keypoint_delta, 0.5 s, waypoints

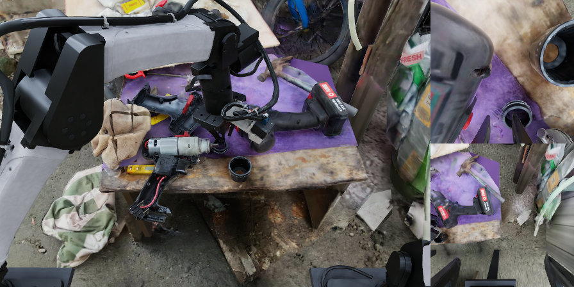R 324 225 361, 1 88 48, 100 0 -1, 92. L 19 518 411, 13 99 -9, -58 1 -82, 22. Camera 542, 0 80 60, 100 0 0

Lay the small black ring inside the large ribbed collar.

L499510499499500501494501493
